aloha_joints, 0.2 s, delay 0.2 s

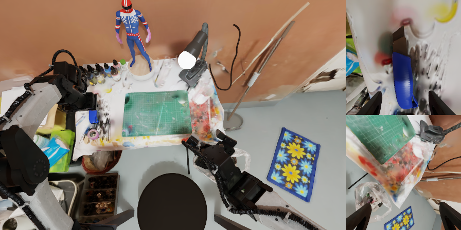R joints 43 84 42 -3 28 -31, 325 -114 109, 77 8 -63, 58 -50 64, 93. L joints 9 128 104 -54 0 2, 471 388 48, 19 2 -98, 13 -99 0, 63. Camera 156 14 712, 41 2 -91, 5 -100 0
[0.165, 2.239, 1.809, -0.951, 0.005, 0.032, 0.67, 0.749, 1.466, 0.731, -0.059, 0.483, -0.535, 0.99]

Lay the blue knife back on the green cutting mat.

[0.165, 2.239, 1.809, -0.951, 0.005, 0.032, 0.67, 0.743, 1.385, 0.700, -0.036, 0.492, -0.585, 1.00]
